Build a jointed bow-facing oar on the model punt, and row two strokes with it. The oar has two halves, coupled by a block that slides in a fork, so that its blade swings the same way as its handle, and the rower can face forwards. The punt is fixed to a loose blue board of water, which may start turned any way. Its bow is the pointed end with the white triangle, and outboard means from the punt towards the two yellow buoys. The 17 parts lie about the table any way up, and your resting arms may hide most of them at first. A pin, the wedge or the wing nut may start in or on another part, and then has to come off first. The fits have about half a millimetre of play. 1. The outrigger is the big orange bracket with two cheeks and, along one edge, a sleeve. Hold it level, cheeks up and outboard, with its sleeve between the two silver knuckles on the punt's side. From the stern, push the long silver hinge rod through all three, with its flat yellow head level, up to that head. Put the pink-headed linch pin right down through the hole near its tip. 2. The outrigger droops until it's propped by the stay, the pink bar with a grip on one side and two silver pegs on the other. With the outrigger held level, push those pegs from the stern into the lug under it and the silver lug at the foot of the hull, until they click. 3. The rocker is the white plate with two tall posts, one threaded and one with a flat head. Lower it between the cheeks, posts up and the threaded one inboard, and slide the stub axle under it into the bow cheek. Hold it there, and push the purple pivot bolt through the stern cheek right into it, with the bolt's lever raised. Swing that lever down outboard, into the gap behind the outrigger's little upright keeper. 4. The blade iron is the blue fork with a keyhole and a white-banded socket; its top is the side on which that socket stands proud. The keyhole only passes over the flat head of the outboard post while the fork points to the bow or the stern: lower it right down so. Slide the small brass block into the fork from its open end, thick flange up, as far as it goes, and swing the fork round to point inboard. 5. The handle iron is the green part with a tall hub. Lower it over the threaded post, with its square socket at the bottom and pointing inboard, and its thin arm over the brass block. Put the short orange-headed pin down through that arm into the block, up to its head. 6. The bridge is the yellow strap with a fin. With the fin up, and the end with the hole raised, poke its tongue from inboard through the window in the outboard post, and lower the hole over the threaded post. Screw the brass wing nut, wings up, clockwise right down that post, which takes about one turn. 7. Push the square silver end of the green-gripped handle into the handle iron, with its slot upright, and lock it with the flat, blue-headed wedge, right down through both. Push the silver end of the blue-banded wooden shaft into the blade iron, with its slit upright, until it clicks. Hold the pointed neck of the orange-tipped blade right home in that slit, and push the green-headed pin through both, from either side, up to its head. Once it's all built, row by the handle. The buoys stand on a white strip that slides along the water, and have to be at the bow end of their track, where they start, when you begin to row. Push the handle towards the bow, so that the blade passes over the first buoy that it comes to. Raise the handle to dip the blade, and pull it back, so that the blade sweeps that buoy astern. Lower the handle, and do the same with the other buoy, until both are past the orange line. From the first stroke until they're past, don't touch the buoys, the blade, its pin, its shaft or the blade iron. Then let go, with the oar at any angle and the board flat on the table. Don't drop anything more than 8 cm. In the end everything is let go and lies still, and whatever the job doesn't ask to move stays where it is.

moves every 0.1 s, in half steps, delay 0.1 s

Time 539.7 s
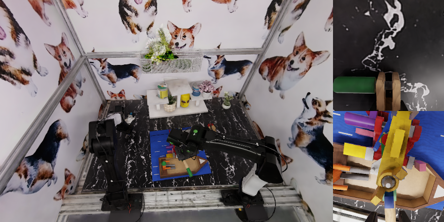C548 R518678332492597522595500533021 L431714393509596526593500464019

L498500499500500500482
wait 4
R502476496498502508500 L500482500
R504450493498508517500 L500464500
R510414494496514529506 L500434500505510498490
R520384497497518541506 L501402503513518496490
R526366502496520547500 L503364508524530492490
R532366508496520547500 L501334512535538489490
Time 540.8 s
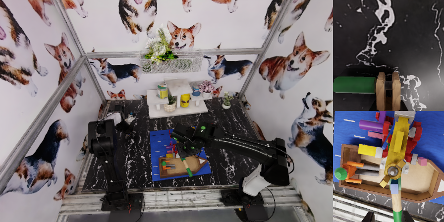C548 R519665332477595522595516526026 L433709391513596524591498458019

R530374507495518545500 L498320512540542487490
R530380507493516544500 L502324505539546486490
R522418500495510531500 L512346495532546487490
R513452496495504518500 L520362488529544488490
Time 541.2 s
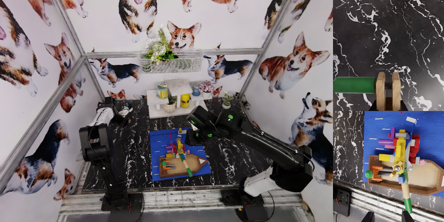C548 R523646335459588525591538517026 L431686394525589538582502443019

R506484489496500507500 L523380483524538488490
R504494493 L535388471526538489490
R502492496 L548388464529538488490
R502492496 L552394462528534490490
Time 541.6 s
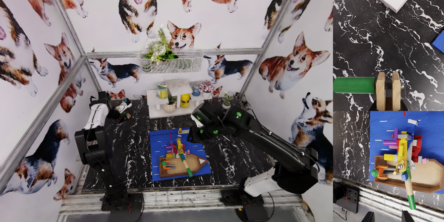C548 R524645334458588523591539516026 L435675392536584539571502430019

R503492499 L563410454531534489490
R503492499 L575430447529536488490
R503492499 L576448445526534489490
R501492498 L582454451529534488490
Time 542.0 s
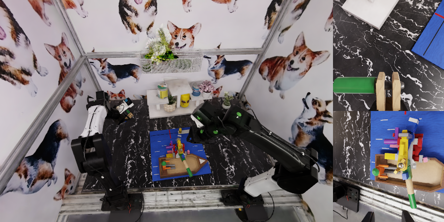C548 R524645334457588523590540516026 L443667384546579541561506421019

R501494498 L583458453533534488490
L575462456533532488490
L577460457535534489490
L578458459536534487490
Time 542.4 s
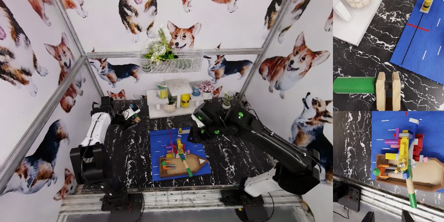C548 R524644334457587523590541516026 L454666376556572540549510413019

L575460460535532489490
L576460459534532486490
L577460457537534485490
L573462459534532486490
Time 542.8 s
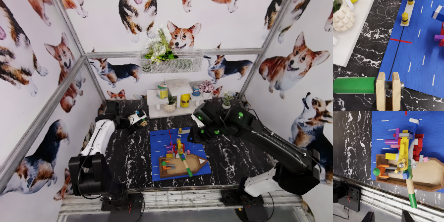C548 R524644334457587523590541516026 L466666369565565538536517408019

L575462456535532485490
L578460455535532485490
L570462457535530485490
L572460457535532485490
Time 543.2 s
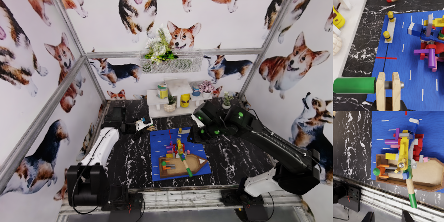C548 R524644334457587523590541516026 L477666361574558534523525406019

L574462458536532483490
L570464457533530484490
L571462456534530482490
L572460457533528481490
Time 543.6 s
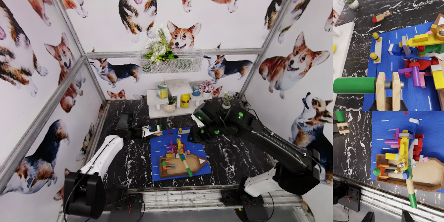C548 R524644334457587523590541516026 L487666354582550528510535407019

L569460459530528482490
L570460457531528480490
L570460457533528479490
L565462457531526480490
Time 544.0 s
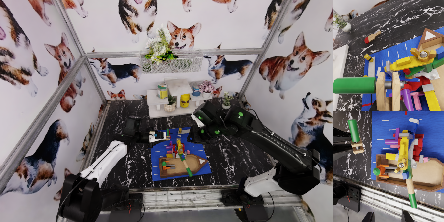C548 R524644334457587523590541516026 L499666346588543519499543410019

L568460457532526478490
L567460458533526476490
L564462459532524478490
L552472469532522478490
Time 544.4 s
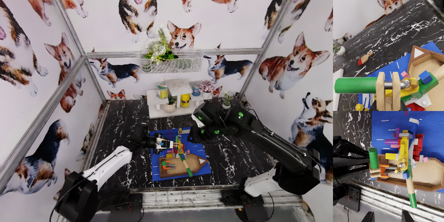C548 R524644334457587523590541516026 L509666338593536509489552415019

L542478479529518479490
L534490486524516483490
L525486491519512485490
L522468493519512485490
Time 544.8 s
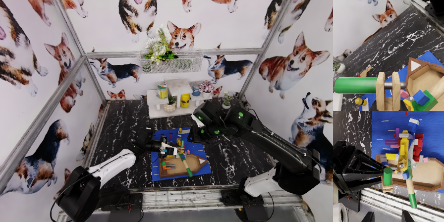C548 R524644334457587523590541516026 L515668334595530504485559421019

L518458491519510485490
L516456490518512487490
L515456492515510488490
L514456494515510490490
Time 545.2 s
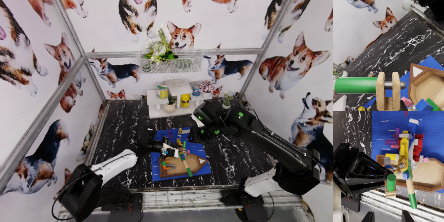C548 R524644334457587523590541516026 L517666333596527502484562423019

L516452495515510488490
L516448495517510489490
L513452498516508490490
L509458500514506491490
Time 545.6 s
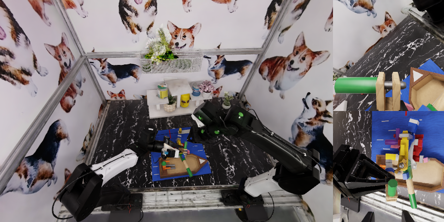C548 R524644334457587523590541516026 L518665332597525500483564425019

L506464501511504492490
L506468501511504492490
L506468501511504492490
L506468501511504492490
L506470501510504494490
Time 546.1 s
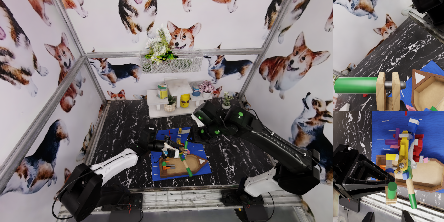C548 R524644334457587523590541516026 L518663332597524499483566426019

L504476500507502495490
L501486498505502496490
L499494497
L498496499
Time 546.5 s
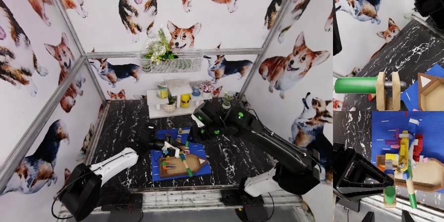C548 R524644334457587523590541516026 L519660333598522498483568429019

hold
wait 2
R495512504501494503500
R492522507502490505500
R491526504502488505500
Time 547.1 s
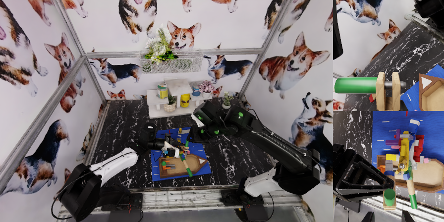C548 R523645335456586524589541517026 L519660332598521498483569429019

R490526502500486504500
R487520500502488505500
R487518500502488505500
R490516497500490504500
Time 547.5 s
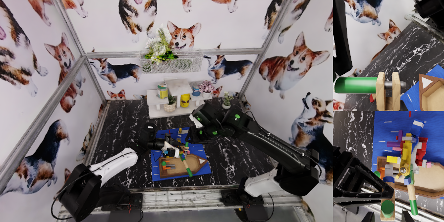C548 R522648336454586523588542520026 L519660332598521498483569429019

R490514497501492503500
R490516497499494502500
R491520495499494502500
R493520496
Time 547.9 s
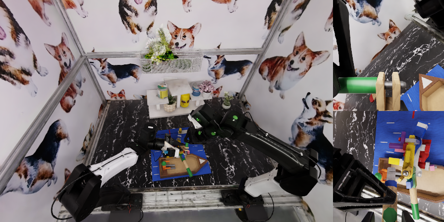C548 R521649336452585523588543521026 L519660332598521498483569429019

R497516494
R497508494
R499508493498494499473
R499508493498494499473
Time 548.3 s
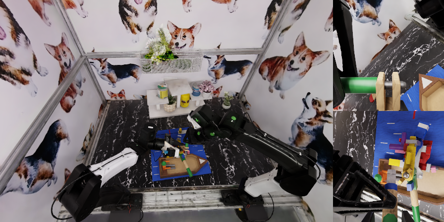C548 R520650337452585523587544521013 L519660332598521498484569429019

R499508493498494499487
R499508493498494499488
R501508494498496499488
R501506494
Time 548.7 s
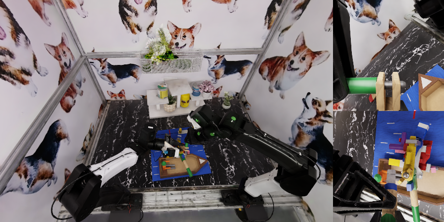C548 R520651337452585523587544522013 L519660332598522498483568429019

R501506494
R502504496
R502504496
R504504497
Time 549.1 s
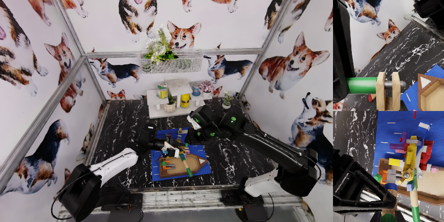C548 R520651337452584523587544522013 L519660332598522498483568429019

R502504496
R504504497
R504504497
R504504497
R504504497
R504504497
R503502499
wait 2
R503494506
R505484516
R503476524
R503468533
R503462538
